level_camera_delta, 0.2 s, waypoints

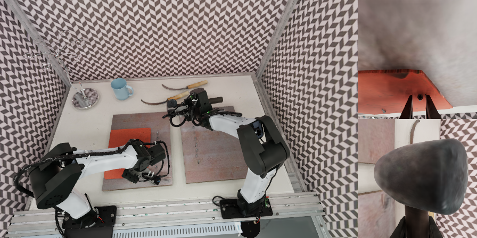R 17 724 546, -44 59 68, -11 -79 61, 24. L -209 813 255, -35 92 14, -39 0 -92, 16. Camera 847, -1 84 54, 100 1 0

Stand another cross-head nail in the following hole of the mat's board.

R500500500500500500476 L500500500500500500498
